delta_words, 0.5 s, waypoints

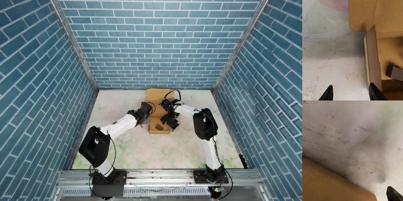R 142 869 457, -6 99 -15, 72 -6 -69, 85. L -50 772 469, 4 85 52, 100 -1 -6, 48. Camera 888, 1 77 64, 100 -1 0

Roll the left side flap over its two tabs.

R right 6 down 6 near 6 tipnear 2 tipright 2 open 1 L right 48 down 36 away 19 ccw 2 tipleft 1 open 1
